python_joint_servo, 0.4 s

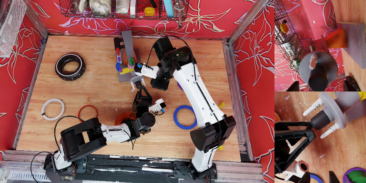R joints 27 113 119 -86 -12 -49, 346 -97 203, 7 25 -97, 97 -25 0, 27. L joints -65 121 59 53 -71 97, 337 -35 131, 99 12 -5, -8 27 -96, 57. Camera 24 -38 890, 38 2 -93, 5 -100 -1
right.servo_j([0.467, 1.977, 2.075, -1.493, -0.216, -0.847])
right.gripper.move(0.027)
left.servo_j([-1.131, 2.112, 1.033, 0.922, -1.244, 1.701])
left.gripper.move(0.057)

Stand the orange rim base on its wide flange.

right.gripper.move(0.026)
left.servo_j([-1.153, 2.067, 0.999, 0.905, -1.271, 1.669])
